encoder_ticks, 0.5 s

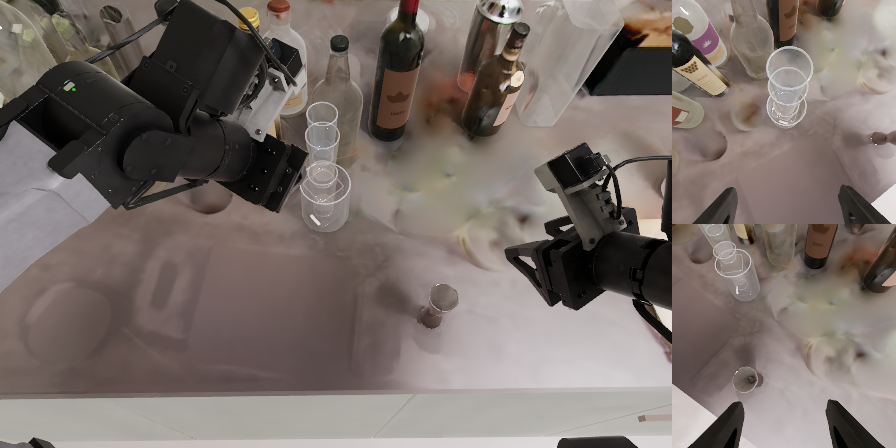R joints 1 52 59 -56 -19 -22, 244 -243 235, 60 35 -72, 51 -86 0, 61. L joints -38 93 98 -58 -1 -4, 332 56 269, 49 -34 -80, -57 -82 1, 74. Camera 3 3 702, 49 -4 -87, -3 -100 3
2059,2636,2717,1407,1829,1798,61,1615,3101,3168,1383,2033,2007,74

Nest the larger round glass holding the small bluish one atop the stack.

2059,2636,2717,1407,1829,1798,61,1613,3099,3169,1377,2029,2009,74
